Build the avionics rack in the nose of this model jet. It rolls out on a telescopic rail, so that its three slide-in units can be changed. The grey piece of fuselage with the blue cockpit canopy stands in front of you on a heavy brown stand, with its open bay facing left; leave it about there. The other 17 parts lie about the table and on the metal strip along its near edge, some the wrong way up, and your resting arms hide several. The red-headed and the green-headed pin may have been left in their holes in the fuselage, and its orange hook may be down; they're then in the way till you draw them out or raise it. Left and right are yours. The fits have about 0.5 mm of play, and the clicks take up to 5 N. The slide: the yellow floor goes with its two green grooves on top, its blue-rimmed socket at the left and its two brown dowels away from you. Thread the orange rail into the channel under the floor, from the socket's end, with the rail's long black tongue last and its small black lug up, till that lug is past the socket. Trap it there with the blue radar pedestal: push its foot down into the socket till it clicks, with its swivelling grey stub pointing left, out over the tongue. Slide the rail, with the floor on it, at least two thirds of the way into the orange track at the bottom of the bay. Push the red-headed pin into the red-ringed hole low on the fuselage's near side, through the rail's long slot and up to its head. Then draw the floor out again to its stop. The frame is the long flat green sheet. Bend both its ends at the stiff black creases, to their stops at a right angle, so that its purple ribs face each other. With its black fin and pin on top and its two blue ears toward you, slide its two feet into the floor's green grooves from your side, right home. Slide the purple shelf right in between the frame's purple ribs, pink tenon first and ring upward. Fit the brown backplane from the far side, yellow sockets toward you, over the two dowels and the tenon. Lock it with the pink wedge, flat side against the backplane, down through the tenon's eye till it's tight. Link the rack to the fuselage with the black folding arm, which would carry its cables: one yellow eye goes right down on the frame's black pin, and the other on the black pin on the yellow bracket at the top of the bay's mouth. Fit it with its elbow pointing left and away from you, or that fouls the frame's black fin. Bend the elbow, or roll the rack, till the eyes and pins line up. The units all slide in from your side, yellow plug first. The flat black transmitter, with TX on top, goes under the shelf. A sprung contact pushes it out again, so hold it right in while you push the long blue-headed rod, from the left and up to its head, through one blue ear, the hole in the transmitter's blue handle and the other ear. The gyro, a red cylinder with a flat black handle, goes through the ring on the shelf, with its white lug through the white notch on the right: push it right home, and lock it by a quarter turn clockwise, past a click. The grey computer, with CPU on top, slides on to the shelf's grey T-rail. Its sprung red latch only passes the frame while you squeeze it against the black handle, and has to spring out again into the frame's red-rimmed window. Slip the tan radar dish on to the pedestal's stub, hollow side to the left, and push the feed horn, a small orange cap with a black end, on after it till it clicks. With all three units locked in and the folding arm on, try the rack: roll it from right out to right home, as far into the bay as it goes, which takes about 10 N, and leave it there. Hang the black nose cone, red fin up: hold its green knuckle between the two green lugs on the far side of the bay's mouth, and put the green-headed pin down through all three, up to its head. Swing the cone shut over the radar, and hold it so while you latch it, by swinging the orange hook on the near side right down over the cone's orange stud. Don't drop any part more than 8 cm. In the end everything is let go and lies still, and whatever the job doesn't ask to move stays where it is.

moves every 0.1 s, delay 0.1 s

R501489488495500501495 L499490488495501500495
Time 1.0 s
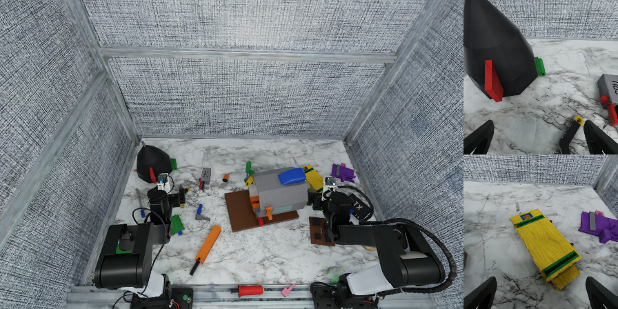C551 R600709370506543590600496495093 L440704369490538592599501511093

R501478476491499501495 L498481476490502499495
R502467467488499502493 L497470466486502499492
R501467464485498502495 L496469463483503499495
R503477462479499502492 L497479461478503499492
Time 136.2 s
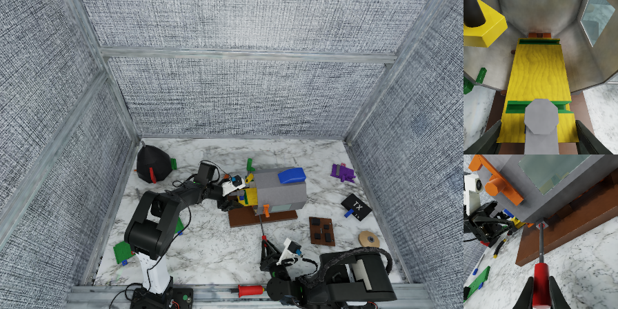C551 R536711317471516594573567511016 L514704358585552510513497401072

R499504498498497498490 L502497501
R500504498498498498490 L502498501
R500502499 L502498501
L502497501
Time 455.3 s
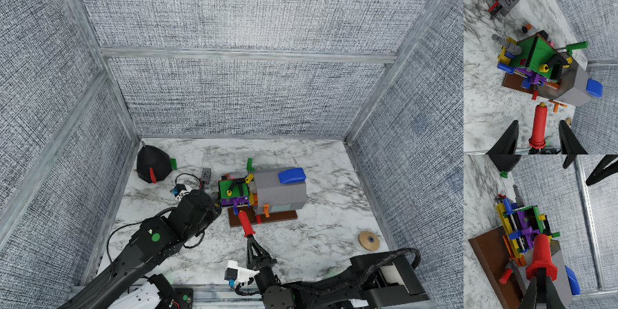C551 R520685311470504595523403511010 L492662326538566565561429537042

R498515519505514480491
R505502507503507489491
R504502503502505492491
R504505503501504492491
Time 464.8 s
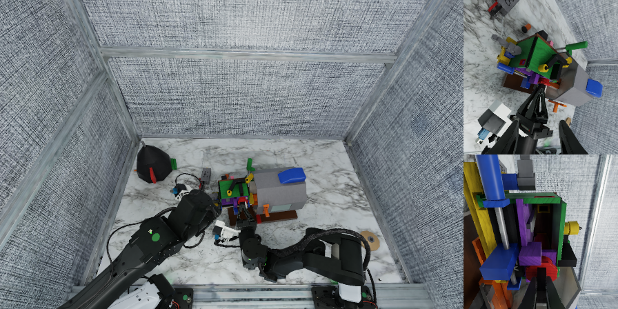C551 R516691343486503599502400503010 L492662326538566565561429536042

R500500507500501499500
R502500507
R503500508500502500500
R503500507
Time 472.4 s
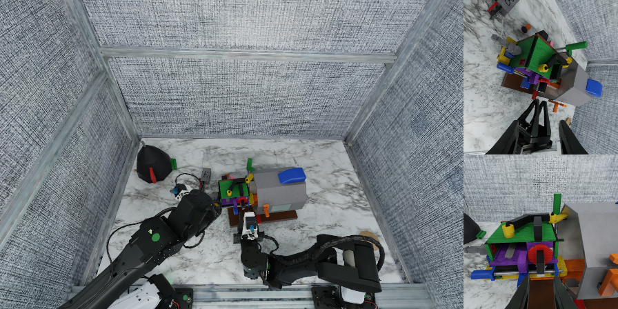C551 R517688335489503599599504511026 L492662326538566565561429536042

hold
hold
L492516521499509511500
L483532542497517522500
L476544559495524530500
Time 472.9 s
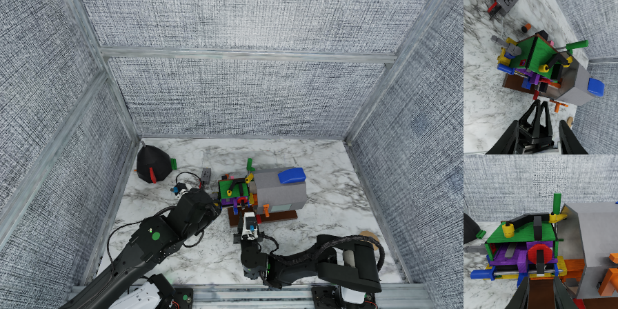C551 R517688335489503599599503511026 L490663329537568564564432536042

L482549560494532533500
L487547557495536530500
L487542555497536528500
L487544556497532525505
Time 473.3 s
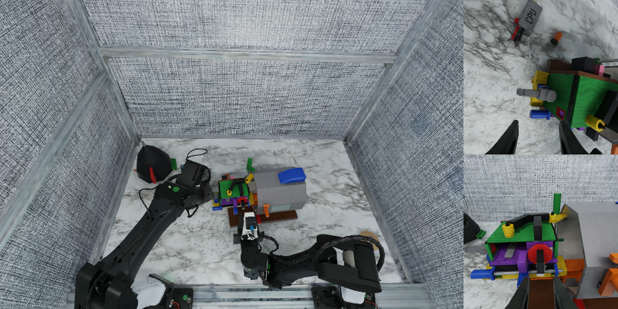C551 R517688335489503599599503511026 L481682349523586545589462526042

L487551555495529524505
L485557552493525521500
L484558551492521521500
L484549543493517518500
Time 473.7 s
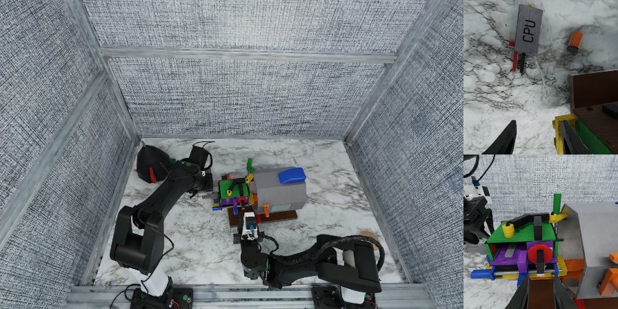C551 R517688335489503599599503511026 L478700367514594532599484503047

L485539535495513515500
L487521518497509510500
L489508507498504507500
L491502500499502505500
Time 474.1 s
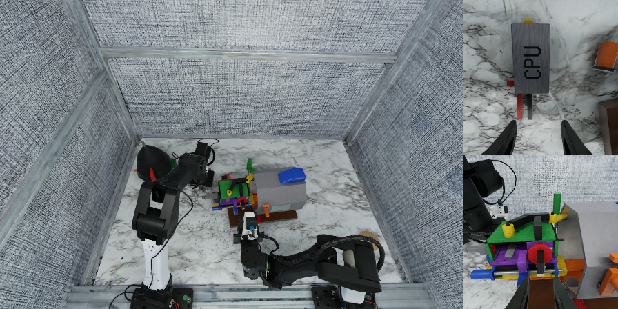C551 R517688335489503599599503511026 L476712378507596526599496490047

L492502498498500504500
L493503496498500503500
L493504496497499503500
L494503496497499502500
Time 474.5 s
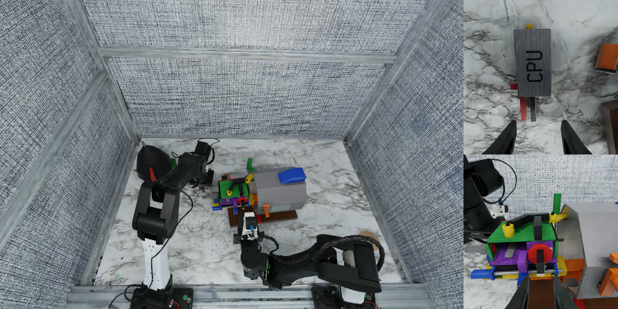C551 R517689335489503599599503511026 L475711379506596527599498488047

L495503496498499502500
L496503497
L498503497
L499503498
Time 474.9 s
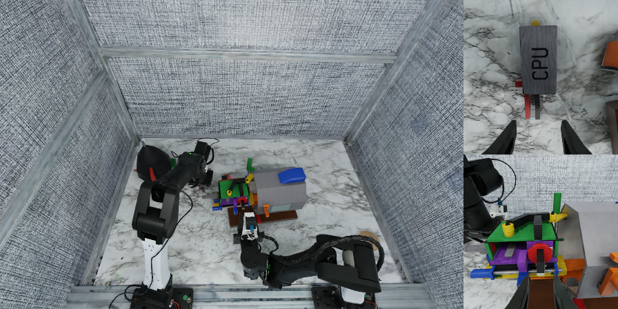C551 R517689335489503599599503511026 L474711379504597526599499488047

L500503498
L500503498
L500503498
L500502498
L500502498
L500502498
L500502498
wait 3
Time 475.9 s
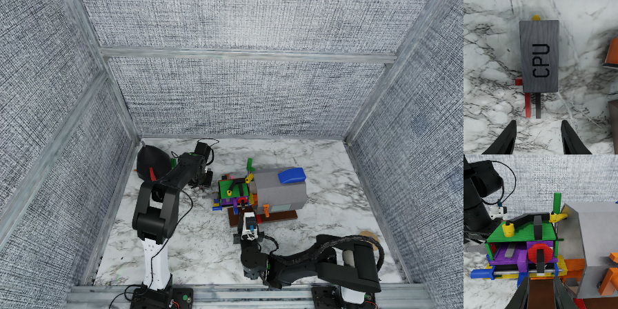C551 R517689335489503599599503511026 L473712378503597525599500488047

hold
L500504502
L500508503
L500512504
L499514505
L499513505
L500510506
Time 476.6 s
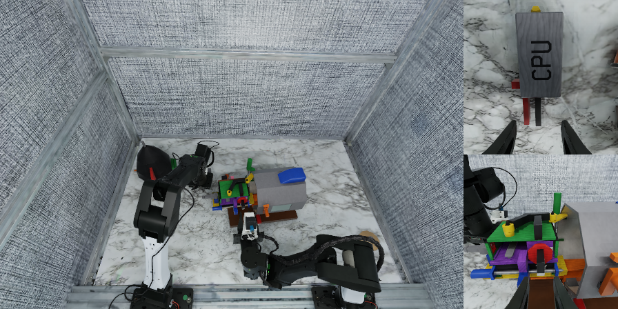C551 R517689335489503599599503511026 L473716378503597524599500489047

L501507507
L501507507
L501508506
L501508506
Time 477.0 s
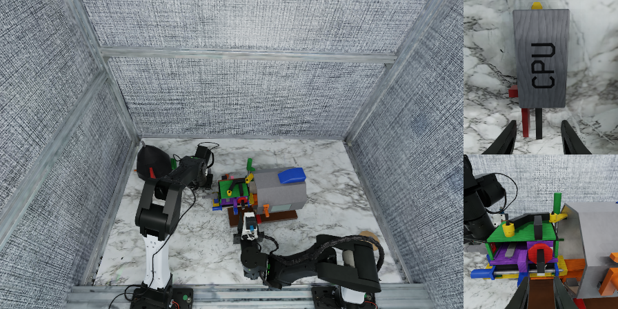C551 R517689335489503599599503511026 L473719379503597524599500489047

L500505505
L500503504
L500500503501500499460
L500500503500500499460
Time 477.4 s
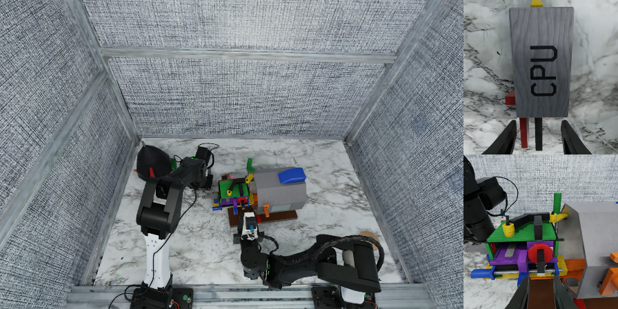C551 R517689335489503599599503511026 L473721379503597524599500489027

L500500502500500499473
L501500502500500499490
L501499502500500499490
L501499502500500499490
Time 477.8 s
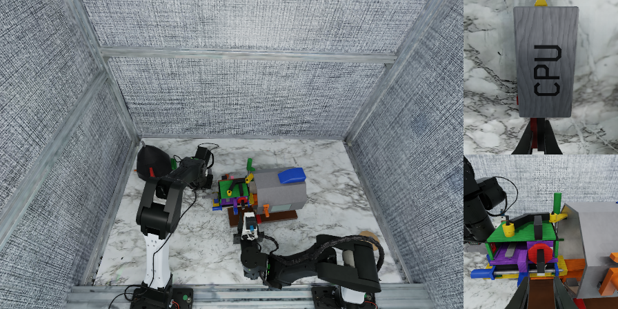C551 R517689335489503599599503511026 L473721379503597524599500489011

L501499502
L501499502
L501499502
hold
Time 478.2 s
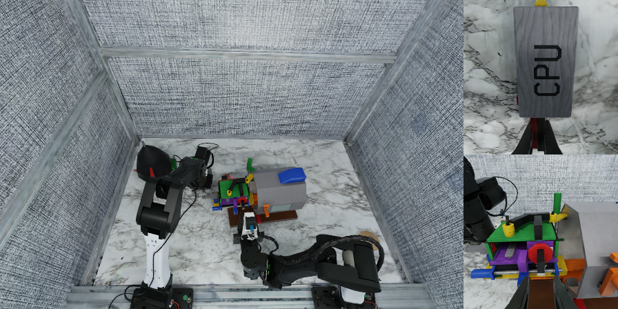C551 R517689335489503599599503511026 L473721380503597524599499489011

hold
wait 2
R509497493495498496500 L501490500
R518494486491496492500 L500480500
R526490479487494489500 L499464490501501501490
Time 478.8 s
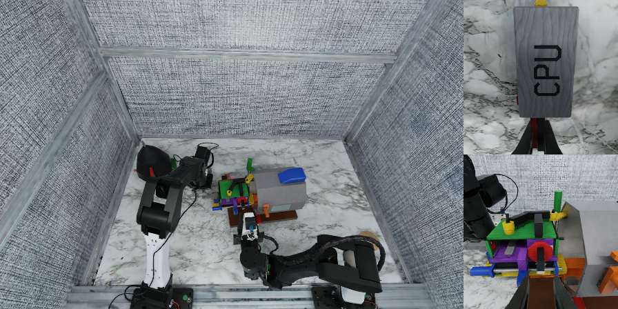C551 R517689334488505599599501512026 L473720380504597523599499489011

R531489477485494487500 L498450481503501501490
R534501478483494483500 L495435465505502501490
R536510479482494480500 L494422454507503501490
R537512483482494481500 L493423443507503502490
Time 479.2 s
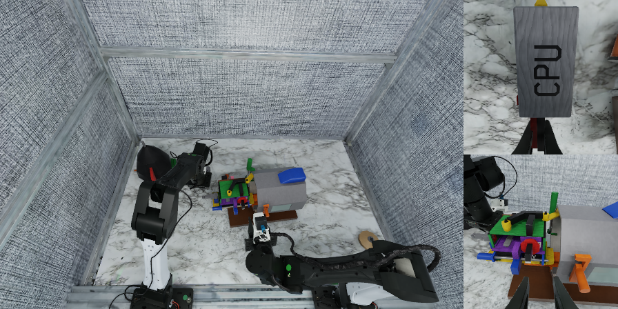C551 R525683327481519596598496520026 L472709375504597523599499489011

R538508485481493484500 L494431438505502503490
R539508489481492488500 L497447429502500503490
R540508492480492490500 L498458423500498503490
R542513497479490492500 L500473417498493501490
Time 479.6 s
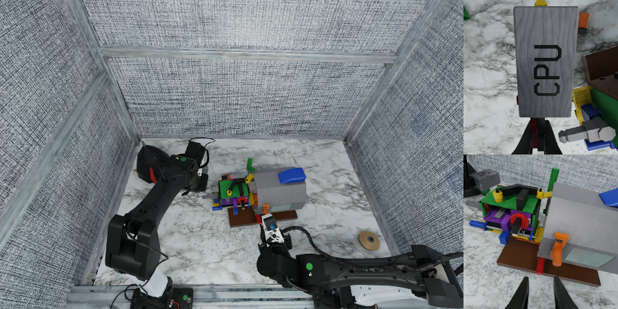C551 R535684322476538589594488531026 L472687357505595530599499486011

R546521500478489491500 L501483415498490500490
R549528501475485491500 L503495414497486499490
R549530500473482492500 L504503415496483498490
R547530498471478493500 L505508418496481498490
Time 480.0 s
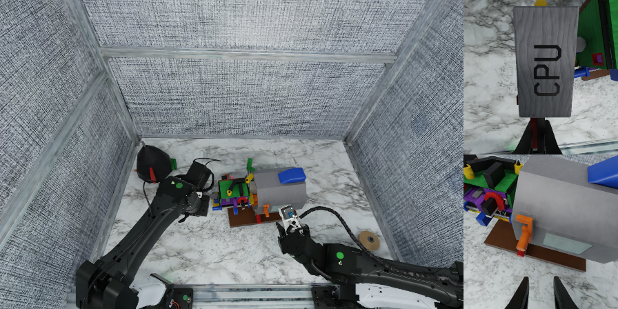C551 R550686325472556578592493538026 L476682331505596527599497490011

R543531494469475494500 L504510420496479497490
R522525487476476496500 L519512442497479499490
R501514482485478499500 L533515463498478500490
R485502482493481502500 L547516501500480502490
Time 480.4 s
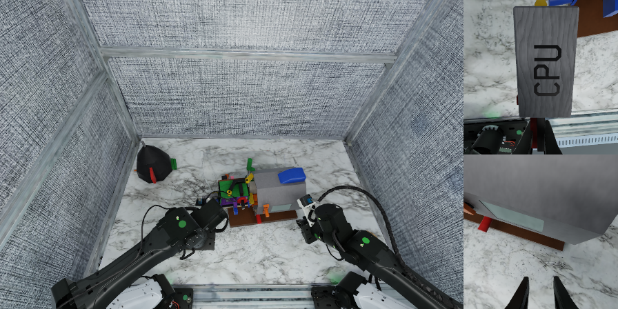C551 R567694328469575558589500546026 L483684306507597522600494498011

R490496490498489502500 L554513528502483502490
R495493495500495502500 L551504541506488499490
R498493498501497501500 L543497537508493497490
R499492500 L522493524507495497490
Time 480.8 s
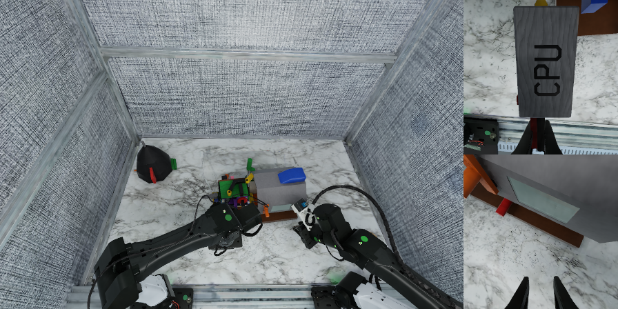C551 R564696324462578549582503557026 L503691312499598518599499510011

R500493501 L507494513506496499490
R500496501 L497494507505497500490
L495494505505498501490
L495494504504498501490
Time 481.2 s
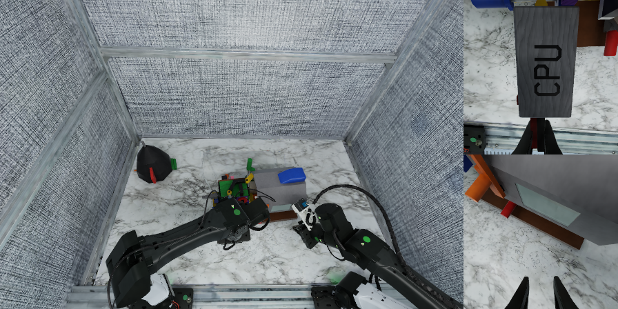C551 R564694324461578550581503558026 L506691314500598519599497512011

L494494504504498501490
L495495503504498501490
L497495502503499500490
L498495501
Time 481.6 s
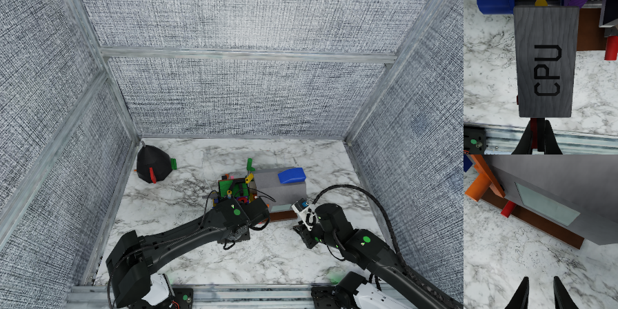C551 R564694324461578550581503558026 L505690315499598522599498513011

L499496500
L499497499
hold
hold
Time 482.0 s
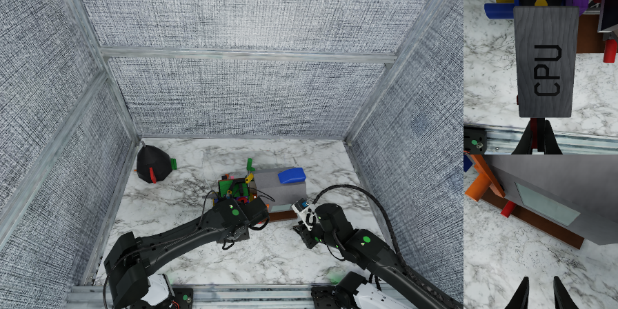C551 R564694324461578550581503558026 L505689316499597523599498513011

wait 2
L500501502
L500501505
L500501507
L500501509
L500502510
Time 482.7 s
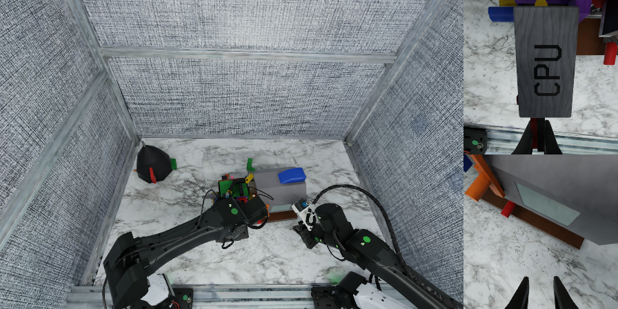C551 R564694324461578550581503558026 L504689317499597524599498514011

L500503509
L501504510
L502505510
L502506510
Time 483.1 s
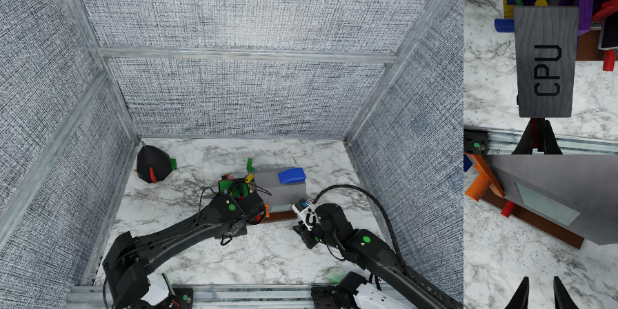C551 R564694324461578550581503558026 L503688319499597524599497515011

L503507507
L504507504
L505506503
L505506502
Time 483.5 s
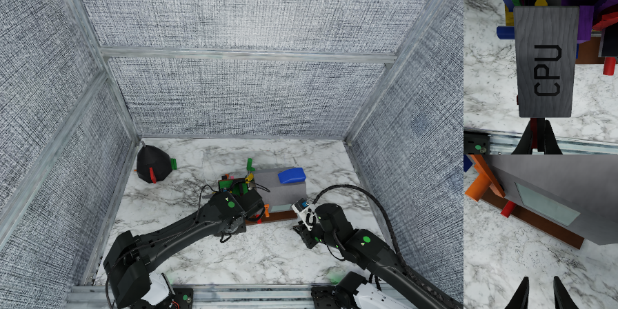C551 R564694324461578550581503558026 L502688321499597524599498514011

L505506502
L504505501
L503503501
L502501500
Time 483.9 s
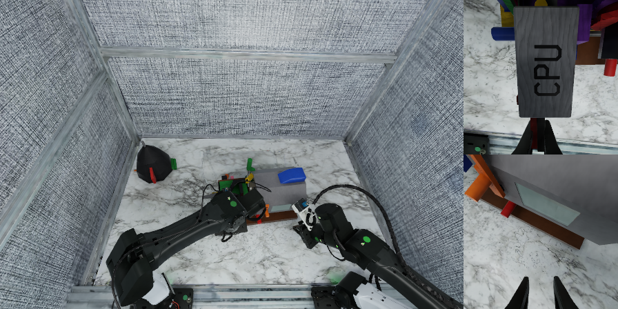C551 R564694324461578550581503558026 L503689321498597523599499513011

hold
hold
hold
hold
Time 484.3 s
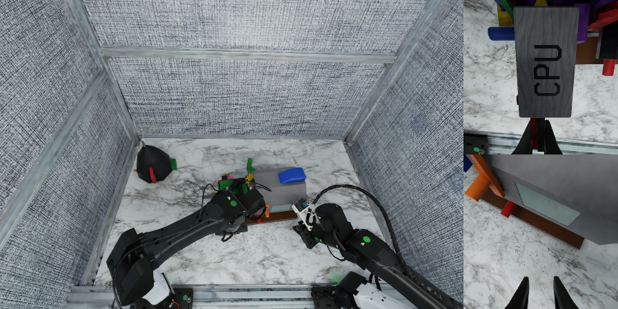C551 R564694324461578550581503558026 L504689321499597523599498513011

L499500501
L499500503
L499500505
L500501506
L500501505
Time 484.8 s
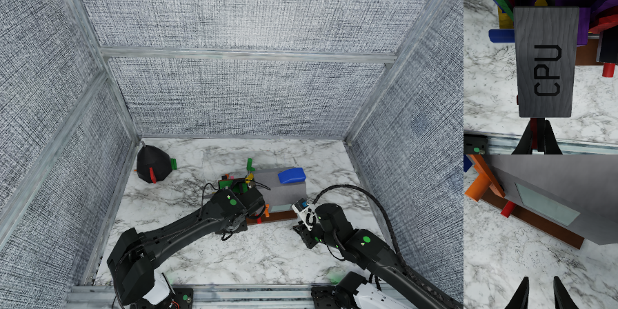C551 R564694324461578550581503558026 L503689322499597523599498514011

L500500503
L500500503
L500499503
L500500503
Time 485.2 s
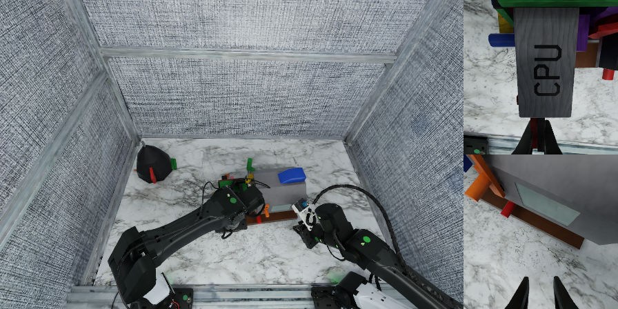C551 R564694324461578550581503558026 L503690323499597523599498513011

L500500503
L500500504
L500500505
L500500507
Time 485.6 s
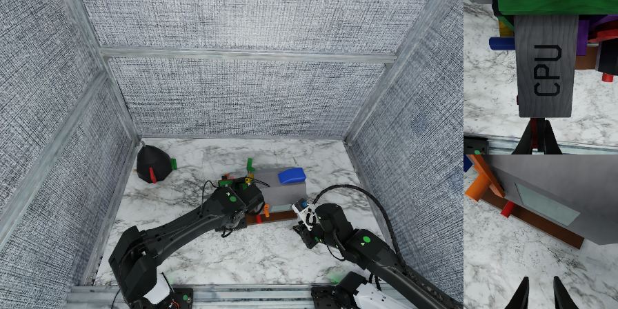C551 R564694324461578550581503558026 L503690324499597523599498513011

L499500508
L500500507
L499500507
L499500508
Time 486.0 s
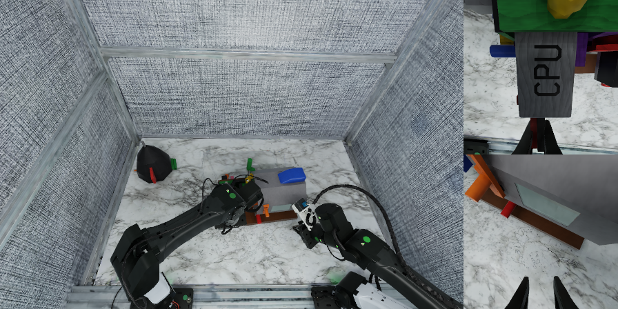C551 R564694324461577550581503558026 L503690326499597522599498514011

L499500508
L500500506
L500500504
L500500504
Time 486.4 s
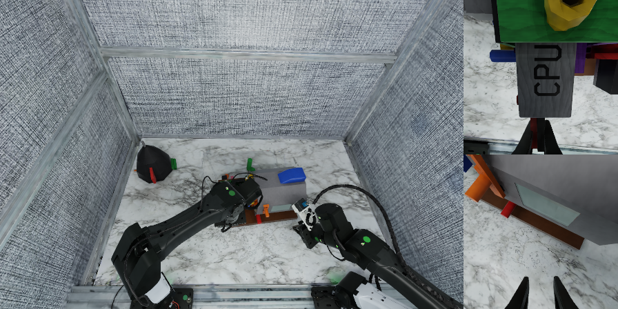C551 R564694324461577550581503558026 L503690328499598522599498513011

L500500504
L500501503
L500501503
L500501502
L500501502
L500501502
L500501502
L500501502
L500500502
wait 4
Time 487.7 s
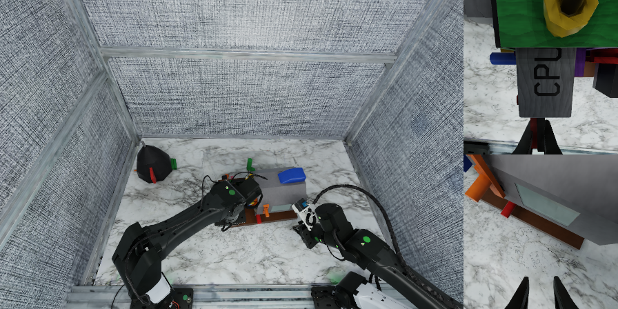C551 R564694324461577550581503558026 L503690329499597522599498513011

hold
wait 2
L500500502499500500507
L499500505
L499500506
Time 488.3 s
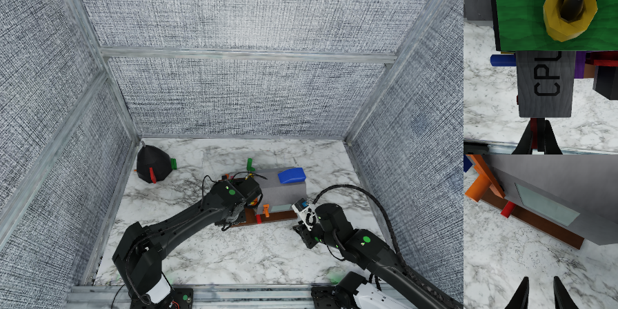C551 R564694324461577550581503558026 L503690329499597523599498513011

L499500508
L499499507
L499499506
L499499505
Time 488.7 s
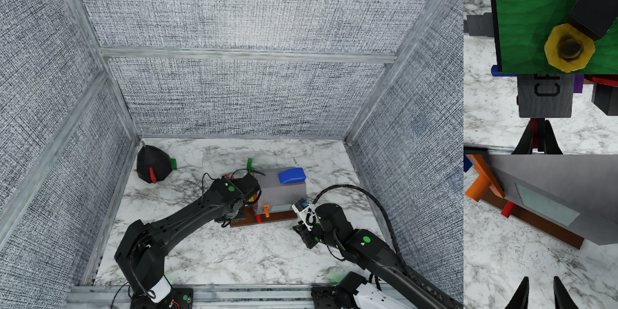C551 R564694324461577550581503558026 L502690332499597523599498514012

L499498505
L500498504
L500498504
L499498504
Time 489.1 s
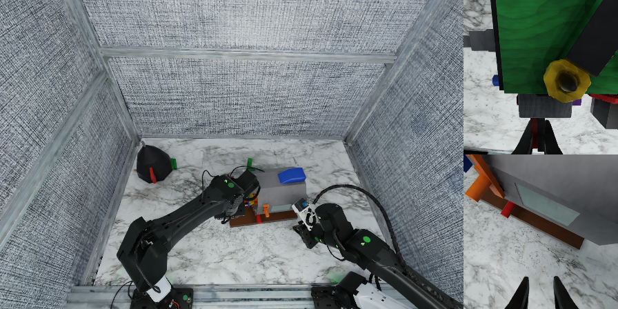C551 R564694324461577550581503558026 L502690335499597524599498514012

L499498503
L500498503
L500498503
L500498503
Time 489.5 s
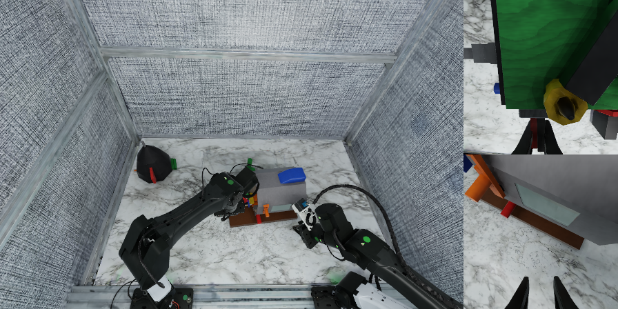C551 R564694324461577550581503558026 L502690338498597524599498514012

L500498503
L500498503
L500498503
L500498503498500499500
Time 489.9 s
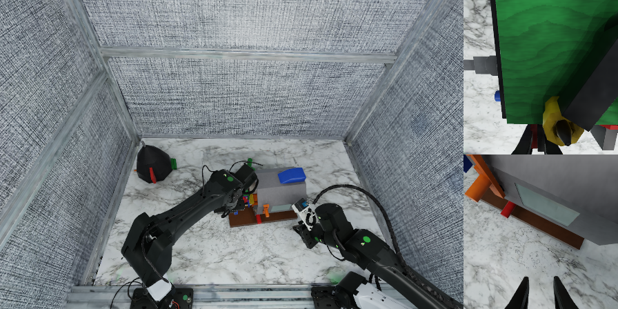C551 R564694324461577550581503558026 L501690341498597524599499514012

L500497503499500499500
L501497505500499499500
L501496507501499499500
L501496509502498498500
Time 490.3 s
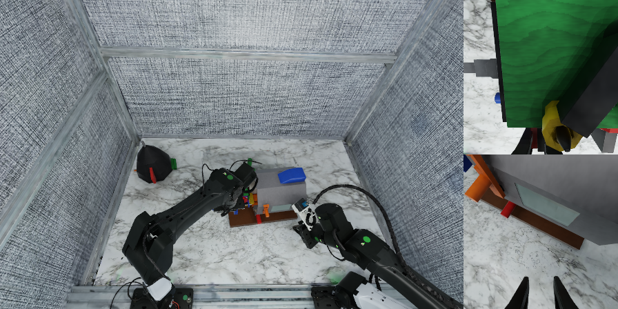C551 R564694324461577550581503558026 L501690341498597523599499513012

L502495511503498498500
L502494513504498498500
L502494516505498497500
L502493518506497497500
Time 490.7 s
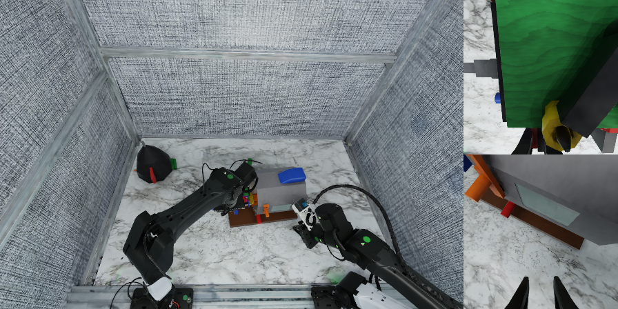C551 R564694324461577550581503558026 L501690341498597523599499513012

L502493520507497497500
L502493519508497497500
L502493519508497497500
L502493519508497497500
L502493519508497497500
L502493519508497497500
L502493519508497497500
L502493519508497497500
L502493519508497497500
L501497509504499499500
L501500499500500500500
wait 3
L500500500500500500525
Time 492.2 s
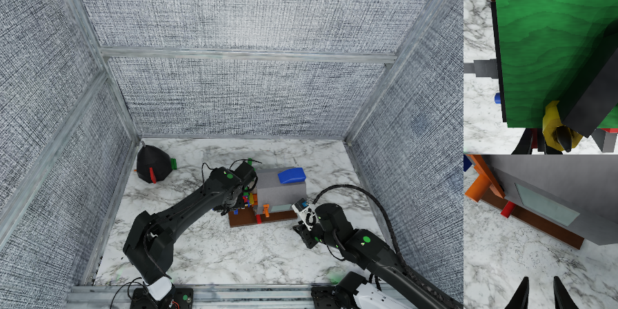C551 R564694324461577550581503558026 L501690341498597522599499513012

L500500500500500500525
L501500500500500499515
L499501498
L498501496
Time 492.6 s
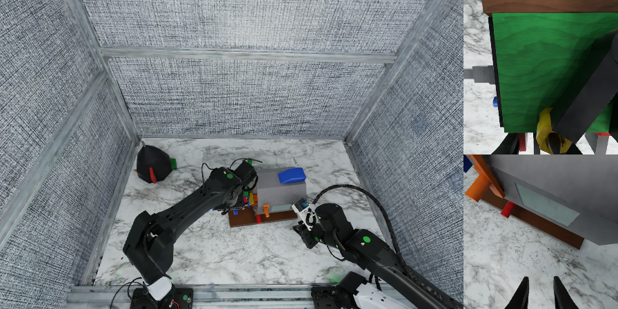C551 R564694324461577550581503558026 L502690342499597525599497513035

L497501495
L497492493
L498482491
L499473490
L500467489
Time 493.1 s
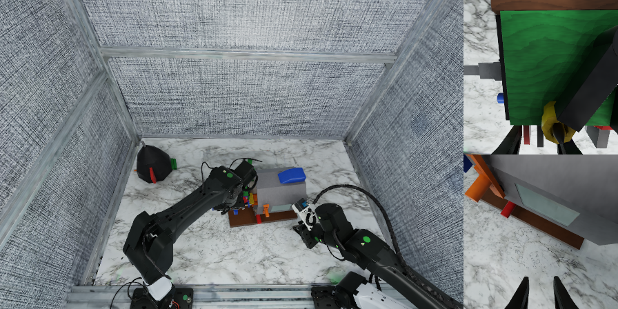C551 R564694324461577550581503558026 L501686342499597524599498513035

L498477489
L498487489
L498494491
L500494493
